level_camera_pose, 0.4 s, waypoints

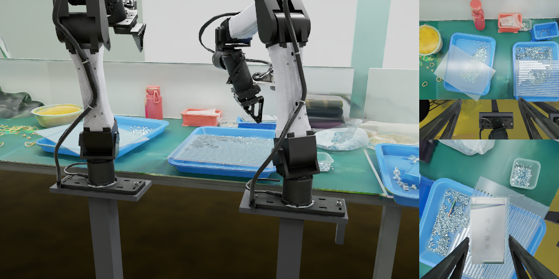R 128 285 1119, 36 93 9, 18 2 -98, 63. L -243 94 1163, 10 88 46, 97 1 -23, 92. Camera 418, 0 30 95, 100 0 0
R532571530536593509518502402063 L439523541510588546597501477092

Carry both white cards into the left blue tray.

R494574522530593522559500419059
